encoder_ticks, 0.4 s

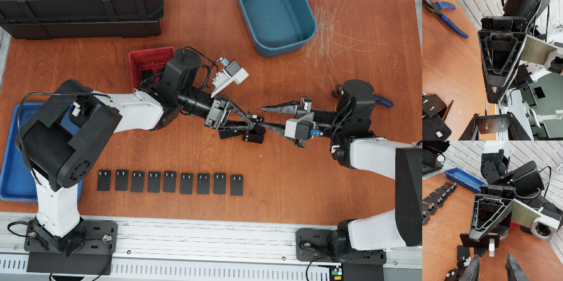R joints 5 94 25 38 -77 -61, 265 -116 121, 12 99 -12, 86 -4 51, 31. L joints -36 118 57 32 69 -32, 255 -77 109, -30 -94 -17, -51 1 86, 29. Camera 8 4 855, 26 -1 -96, 4 -100 2
2103,3119,2332,2484,1177,1349,31,1640,3390,2692,2411,2836,1682,29

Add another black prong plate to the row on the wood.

2135,3148,2323,2585,1207,1413,30,1640,3390,2692,2410,2836,1682,22
